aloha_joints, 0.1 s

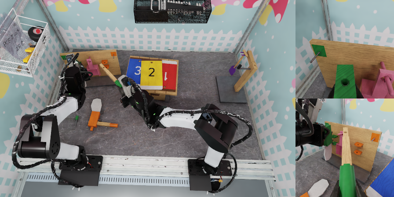R joints 59 101 56 38 15 1, 306 123 225, 71 69 -12, 70 -72 0, 18. L joints -1 81 39 27 -20 -5, 427 357 207, 91 34 -25, 34 -94 -1, 20. Camera -139 -19 922, 48 2 -87, 4 -100 0
[-0.012, 1.417, 0.684, 0.469, -0.349, -0.087, 0.21, 1.034, 1.758, 0.982, 0.667, 0.259, 0.024, 0.19]

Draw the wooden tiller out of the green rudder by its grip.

[-0.012, 1.417, 0.685, 0.469, -0.350, -0.087, 0.00, 1.036, 1.762, 0.988, 0.674, 0.265, 0.026, 0.00]
